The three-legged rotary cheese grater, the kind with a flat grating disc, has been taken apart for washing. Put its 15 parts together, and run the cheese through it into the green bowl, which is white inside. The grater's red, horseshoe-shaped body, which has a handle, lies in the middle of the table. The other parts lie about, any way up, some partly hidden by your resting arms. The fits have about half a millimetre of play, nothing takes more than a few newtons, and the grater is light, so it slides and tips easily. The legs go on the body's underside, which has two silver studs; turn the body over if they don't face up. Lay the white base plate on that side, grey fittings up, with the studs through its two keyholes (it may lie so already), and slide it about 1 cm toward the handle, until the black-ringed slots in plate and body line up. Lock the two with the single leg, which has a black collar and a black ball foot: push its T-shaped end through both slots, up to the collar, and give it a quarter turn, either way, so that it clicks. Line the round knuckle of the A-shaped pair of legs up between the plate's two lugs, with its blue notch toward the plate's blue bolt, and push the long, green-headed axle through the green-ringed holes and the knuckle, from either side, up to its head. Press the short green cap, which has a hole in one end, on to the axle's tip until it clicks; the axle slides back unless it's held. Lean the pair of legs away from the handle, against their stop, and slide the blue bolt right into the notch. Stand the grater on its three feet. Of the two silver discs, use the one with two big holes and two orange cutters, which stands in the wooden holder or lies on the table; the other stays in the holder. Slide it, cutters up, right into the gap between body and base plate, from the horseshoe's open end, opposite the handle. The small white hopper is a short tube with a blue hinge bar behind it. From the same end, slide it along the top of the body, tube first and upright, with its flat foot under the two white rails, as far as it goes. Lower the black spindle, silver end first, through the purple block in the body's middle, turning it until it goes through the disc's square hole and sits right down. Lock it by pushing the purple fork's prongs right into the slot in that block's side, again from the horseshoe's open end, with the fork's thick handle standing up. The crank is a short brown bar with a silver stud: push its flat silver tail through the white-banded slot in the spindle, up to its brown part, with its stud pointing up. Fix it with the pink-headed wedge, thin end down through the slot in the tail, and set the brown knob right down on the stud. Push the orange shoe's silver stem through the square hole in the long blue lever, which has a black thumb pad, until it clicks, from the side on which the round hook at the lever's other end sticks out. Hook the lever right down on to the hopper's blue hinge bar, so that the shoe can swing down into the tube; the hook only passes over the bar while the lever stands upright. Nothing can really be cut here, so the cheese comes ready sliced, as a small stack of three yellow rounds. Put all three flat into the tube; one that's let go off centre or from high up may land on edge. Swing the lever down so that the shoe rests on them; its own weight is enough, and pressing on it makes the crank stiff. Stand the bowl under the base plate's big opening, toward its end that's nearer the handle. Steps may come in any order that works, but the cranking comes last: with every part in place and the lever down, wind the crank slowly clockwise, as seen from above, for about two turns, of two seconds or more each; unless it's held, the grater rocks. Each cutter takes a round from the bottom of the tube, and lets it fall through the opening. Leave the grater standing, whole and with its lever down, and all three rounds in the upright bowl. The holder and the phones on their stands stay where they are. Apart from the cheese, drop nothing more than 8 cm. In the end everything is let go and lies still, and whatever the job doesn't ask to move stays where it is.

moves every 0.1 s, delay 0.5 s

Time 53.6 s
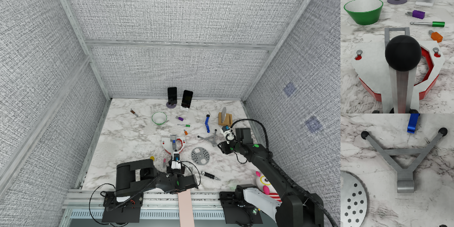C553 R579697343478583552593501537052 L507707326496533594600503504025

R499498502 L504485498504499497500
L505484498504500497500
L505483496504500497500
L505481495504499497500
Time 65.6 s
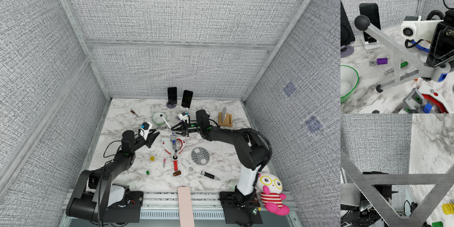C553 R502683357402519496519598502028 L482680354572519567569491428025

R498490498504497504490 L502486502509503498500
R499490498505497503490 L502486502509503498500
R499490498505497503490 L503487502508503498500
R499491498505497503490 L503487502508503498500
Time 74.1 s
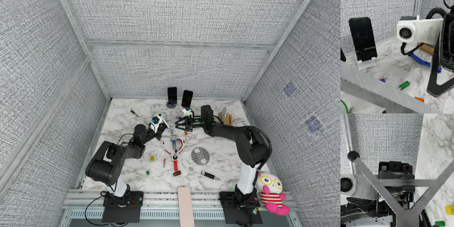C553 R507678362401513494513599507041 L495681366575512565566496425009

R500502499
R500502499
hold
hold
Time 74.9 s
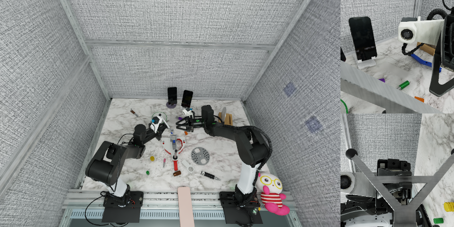C553 R509679362401514493513599506041 L495681366575512565566496425009

R517474508499506499500 L505489505504494520492
R517463507501507499500 L504491507504493523492
R519456508501508498500 L502497507503492524492
R520457509500509498500 L500500507502491524492
R518466510499509497500 L499502506501492521492
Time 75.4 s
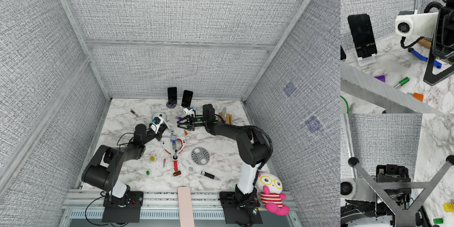C553 R512678365401514495514599505041 L496679365573518566567502426009

R518471509498509497500 L498501506502492520492
R518471510497510496500 L498498506503493519492
R520467510497511496500 L499494506504493519492
R515474507498509497500 L499491507504494514492
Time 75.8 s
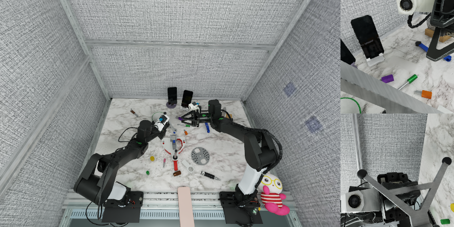C553 R517664367401514501514599507041 L499676365565529570568518429009

R516473507498509497500 L499490507504494514492
R517474508497509497500 L499491507504494514492
R520468511498510497500 L501490506505494516492
R516474508499508497500 L501491506504495512492
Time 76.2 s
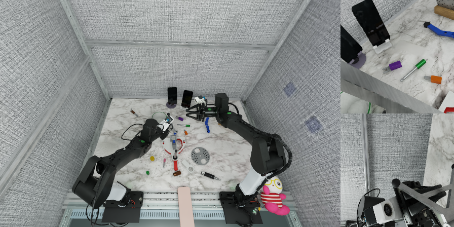C553 R523654370402516508516599505041 L499678365554541573567531433009

R509486503499506498500 L500494507504493516492
R503498500498504498500 L500496507505492520492
R501504501497503498500 L502497507505491525492
R501504502498503499500 L501500508505490527492
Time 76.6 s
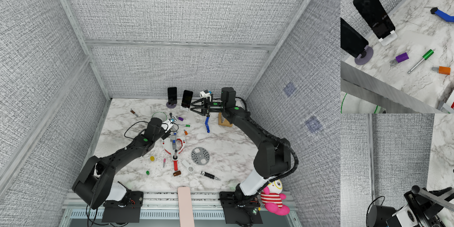C553 R528644373403517515518598503041 L500677365546547576564542436009

R501503502 L498504508504489528492
R501502502 L495505508504488528492
L495505507504489527492
L495505506505489527492
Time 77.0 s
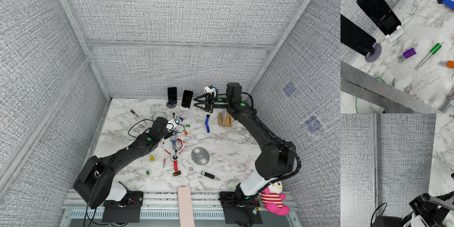C553 R530639374403518518519598503041 L502675365535550579559554440009

L495505506505489527492
L495505505505489527492
L495504505505489526492
L494504505505489525492
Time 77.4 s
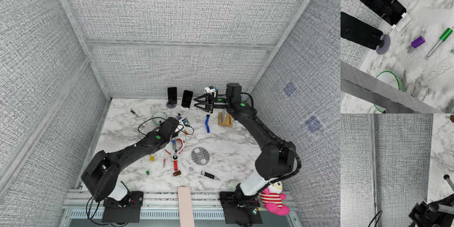C553 R530640374404519520520598502041 L504676365517554582547569445009

L494504504505490523492
L493505503505491522492
L493506503504491520492
L494505503504492519492
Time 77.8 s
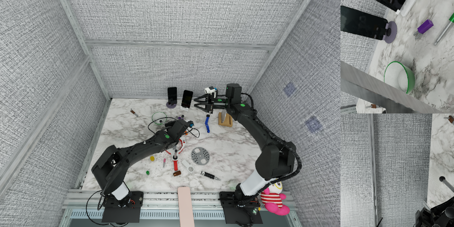C553 R531640374404519521520598501041 L505678366500554584533580449009

L495505503504492517492
L495505502504493517492
L495507502504493516492
L496509502504493515492
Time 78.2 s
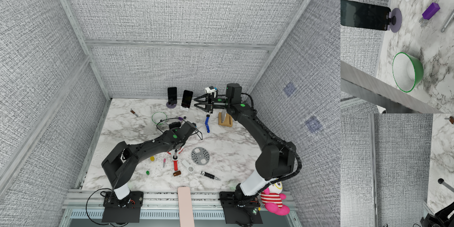C553 R531640374404519521520598502041 L506680366486550585521586453009

L495511501503494513492
L495511501503495511492
L495508501503495508492
L495508501503496507492
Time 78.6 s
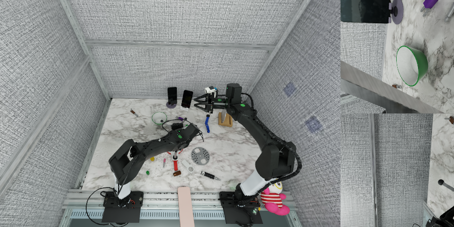C553 R531640374404519521520598502041 L506682366477547585512588455009

L496509501503496506492
L496508501503496505492
L496511501502496505492
L495513501502497505492
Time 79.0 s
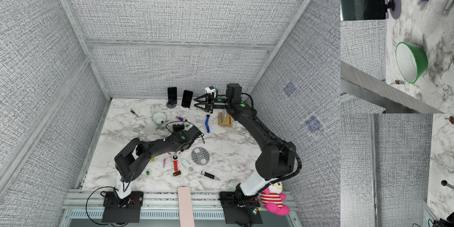C553 R531640374404519521520598502041 L506685367472545585507589455009

L495512500502497505492
L495511500502497505492
L495509500502497506492
L495508500502497506492
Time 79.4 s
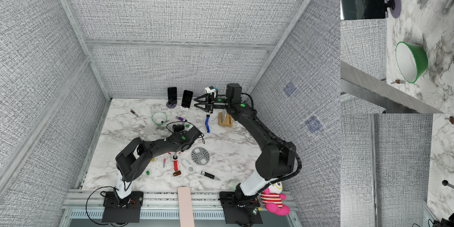C553 R531640374404519521520598502041 L506686367472544585506589456009

L495509500502497506492
L494509499502497506492
L495508499501497506492
L496504499501498504492
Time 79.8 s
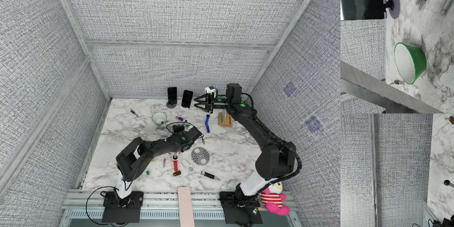C553 R531640374404519521520598502041 L506687367472544585507590456009

L497499500
L498497500
L499498500
hold
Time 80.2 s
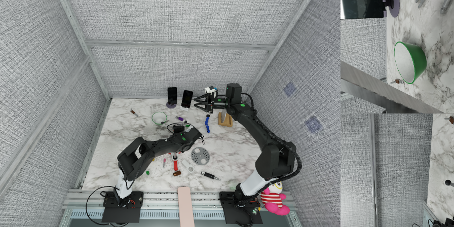C553 R531640374404519521520598502041 L506689367469542585504590457009

hold
hold
hold
hold
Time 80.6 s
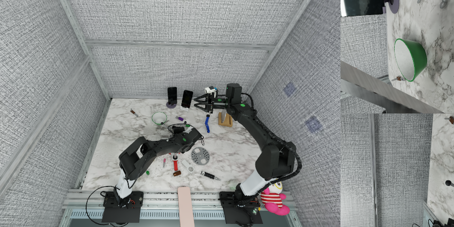C553 R531640374404519521520598502041 L505689367467541585503591458009

L501498501
L501501501
L502504501
L502505501
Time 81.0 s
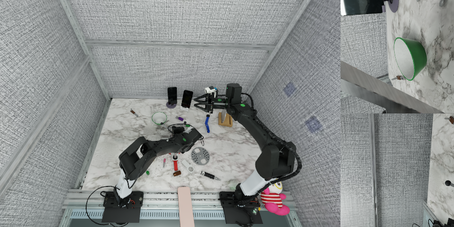C553 R531640374404519521520598502041 L505689367467541585503591458009

L502507501
L502509501
L502509501
L501509501
L501508501
L500508500
L500508500
L500508500
L500507500
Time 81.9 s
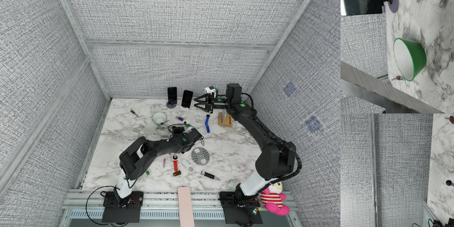C553 R531640374404519521519598502041 L505690367467541585503591458009

L500506500
L500503500
hold
hold
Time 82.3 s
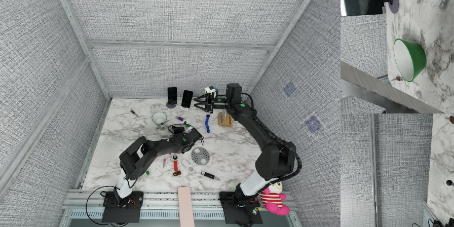C553 R531640374404519521519598502041 L505690367467540585504591458009

hold
hold
L500502500
L500503500
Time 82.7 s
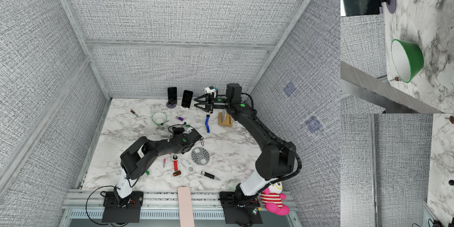C553 R531640374404519521519598502041 L505692367467541585503591458009

L500504500
L500505500
L500506501
L500507501
L500509501
L500508501
L501505501
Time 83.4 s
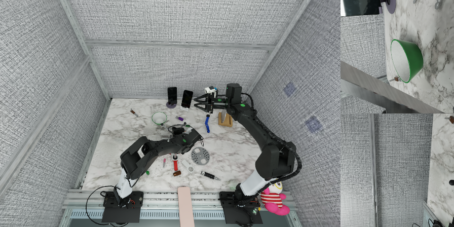C553 R531640374404519521519598502041 L505692367467541585503591458009

L501502501
hold
hold
L501504500
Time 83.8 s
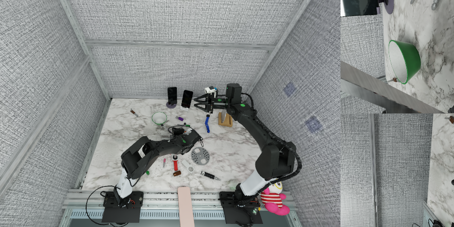C553 R531640374404519521519598502041 L505694367467540585504591458009

L501507500
L501509501
L501509501
L501508501
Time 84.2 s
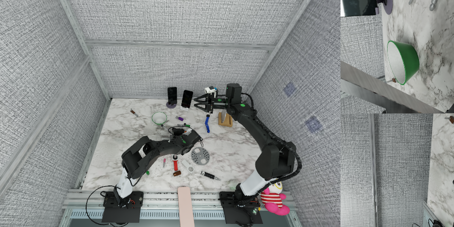C553 R531640374404519521519598502041 L505695367467540585504591458009

L501508501
L501508501
L501506501
L501504501
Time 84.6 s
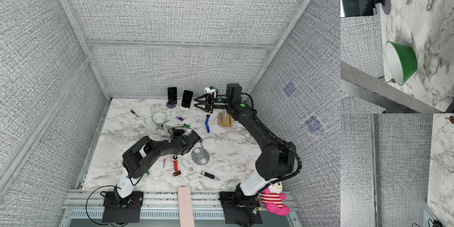C553 R531640374404519521519598502041 L505697367467540585503591458009

L501502501
L501502501
L501502501
L501502501
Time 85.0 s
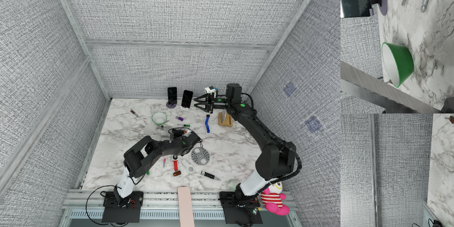C553 R531640374404519521519598502041 L505699367467540585503591458009

L501502501
L501502501
L500502500
L500502500
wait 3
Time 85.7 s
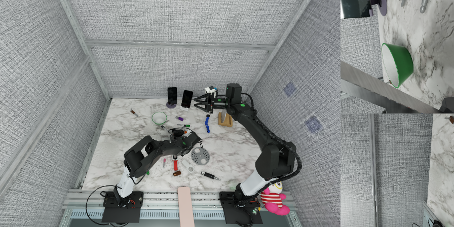C553 R531640374404519521519598502041 L506699367468540586503591458009

R502508501505497497500 L500502500499500499514
R503517503509495494500 L500502500499500500507
R506527505515493491500 L500502500499500500505
R509535510518491489500
R511541512521491488500
R512543512522490487500
R511542510523489487500 L502498498
R511540510524488487500 L504498496
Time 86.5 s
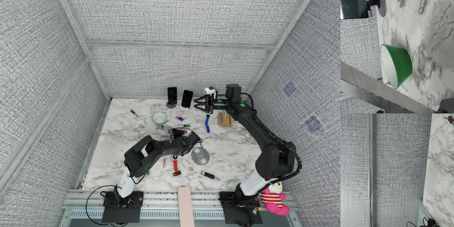C553 R531643373404521518523597510041 L506700367468541585503591458016

R512541510524488487500 L505497495
R512543509524489487500 L507495495
R513545510523490486500 L508494494
R513546510523490486500 L509494493
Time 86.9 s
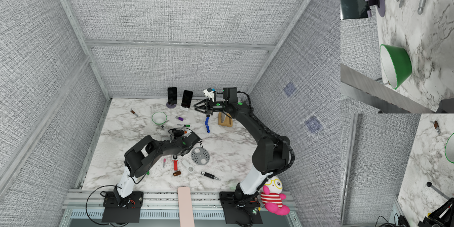C553 R533655376405529514532589532041 L506700367468541585503591458016

R514546511523490485500 L510493492
R514546512523490485500 L509493492
R514546512523490485500 L510493491
R514546512523491485500 L511492490
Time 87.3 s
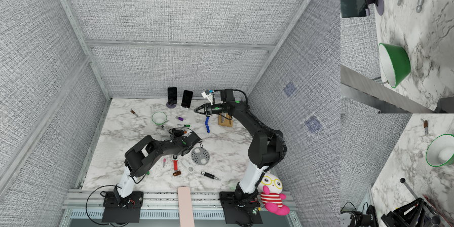C553 R536665378407535511535575557041 L506700367467542585504590457016

R515548512522491485500 L514491488
R515551511522491485500 L515490486
R513541509515494488500 L511492489
R512540508513494489500 L510492489
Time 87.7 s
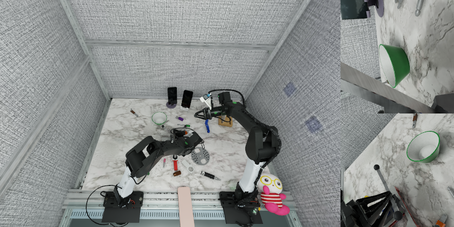C553 R538677380410543510535554577041 L508699366467542585504590457016

R512536509512495490500 L506491491
R512537508512495490500 L507490492502500501500
R510533506507497493500 L505490494
R509530505505498493500 L503491496503500501500
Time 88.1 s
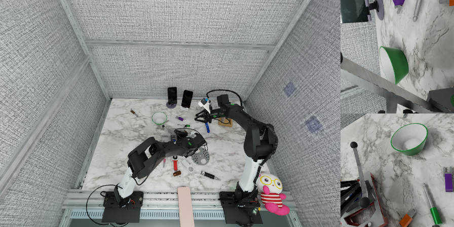C553 R541687382415551513531530590041 L513698363469543585504590456016

R509527506504499494500 L501490498503499501500
R509527505503499494500 L501490499503499501500
R509528503502499495500 L501490499503499501500
R509528503501500495500 L501491499503500501500
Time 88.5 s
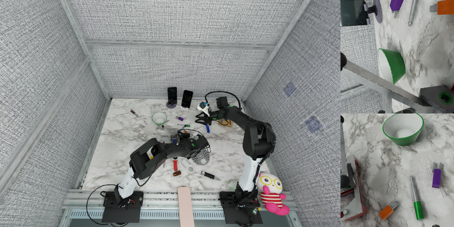C553 R543693384418555515526514595041 L515698361469544584504589455016

R509527502501500495500 L501492499503500501500
R508526503501500495500 L500493499
R508524503500500496500 L499494500
R507522502498501497500 L499495500
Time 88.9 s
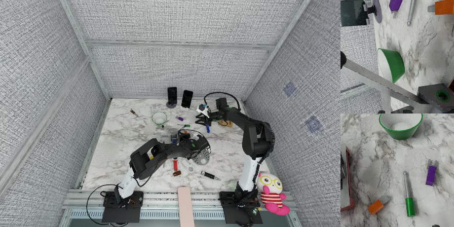C553 R543696385419556517523505597041 L515698360469544584504589455016

R507520501496502498500 L499496500
R506518500495502498500 L500497500
R506518500495502498500 L500497500
R506518499495503498500 L500498500
